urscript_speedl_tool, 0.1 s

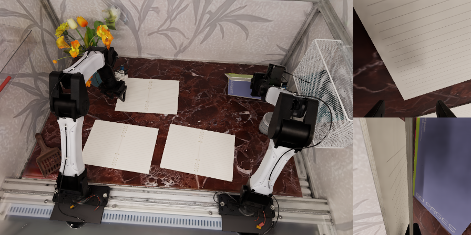R 373 756 677, -1 59 81, -5 81 -59, 2. L -257 809 609, 12 99 -9, 93 -15 -33, 58. Camera 860, 2 85 53, 100 -2 0

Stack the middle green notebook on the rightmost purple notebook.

speedl(in_tool([0.031, 0.009, 0.011, -0.10, 0.04, 0.00]), a=5) # right
rq_move(255) # right
speedl(in_tool([0.000, 0.000, 0.000, 0.00, 0.00, 0.00]), a=5) # left
rq_move(97) # left
